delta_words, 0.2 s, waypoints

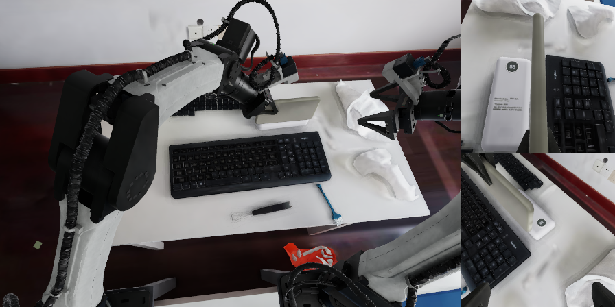R 341 439 326, -65 64 40, 54 2 84, 89. L 126 487 350, 75 67 1, 17 -17 -97, 11. Camera 599, 4 91 42, 100 -4 0

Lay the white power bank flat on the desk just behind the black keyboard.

R right 0 open 1 L right 9 down 10 near 4 cw 1 tipright 2 close 11
